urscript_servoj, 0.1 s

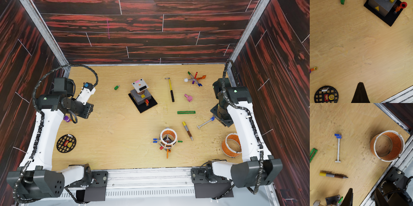R joints 3 75 79 -91 16 57, 206 -340 220, 5 -28 -96, -82 -56 12, 30. L joints 1 72 74 -70 15 22, 273 267 224, 36 -25 -90, -41 -91 9, 0. Camera -108 -8 936, 50 -3 -86, -3 -100 1
servoj([0.0578, 1.3091, 1.3715, -1.5883, 0.2742, 1.0027]) # right
rq_move(173) # right
servoj([0.0201, 1.2608, 1.2875, -1.2162, 0.2651, 0.3768]) # left
rq_move(255) # left

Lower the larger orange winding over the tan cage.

servoj([-0.1164, 1.2724, 1.3171, -1.5708, 0.1620, 1.0123]) # right
servoj([0.0937, 1.2074, 1.2633, -1.2496, 0.1303, 0.2278]) # left
